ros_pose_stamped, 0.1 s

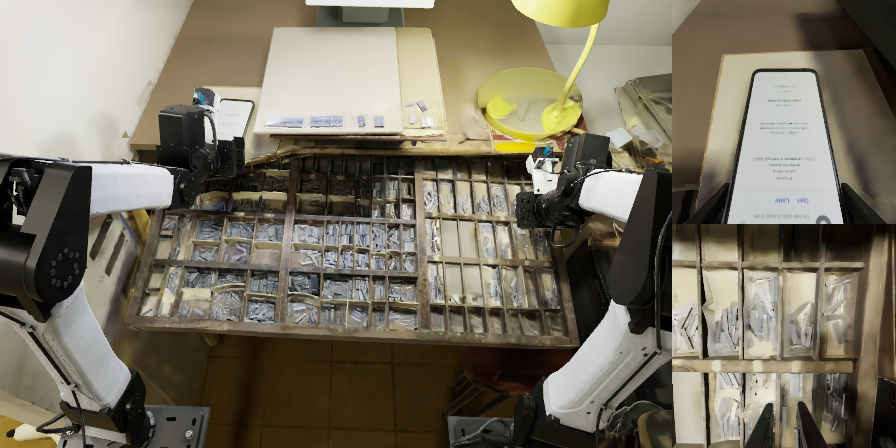R 404 -370 61, 47 2 -88, 1 -100 -1, 18. L 499 227 139, 86 -5 -50, -7 -100 -2, 77. Camera -104 -12 736, 58 1 -82, 3 -100 1
right_pose: {position: {x: 0.4041, y: -0.3703, z: 0.0605}, orientation: {x: -0.970, y: -0.004, z: -0.242, w: 0.007}}
right_gripper: {position: 0.0180}
left_pose: {position: {x: 0.4988, y: 0.2274, z: 0.1392}, orientation: {x: 0.866, y: -0.035, z: 0.499, w: 0.011}}
left_gripper: {position: 0.0768}

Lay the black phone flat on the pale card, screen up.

right_pose: {position: {x: 0.3991, y: -0.3710, z: 0.0558}, orientation: {x: -0.973, y: -0.001, z: -0.229, w: 0.003}}
right_gripper: {position: 0.0171}
left_pose: {position: {x: 0.4991, y: 0.2315, z: 0.1339}, orientation: {x: 0.863, y: -0.038, z: 0.503, w: 0.013}}
left_gripper: {position: 0.0664}
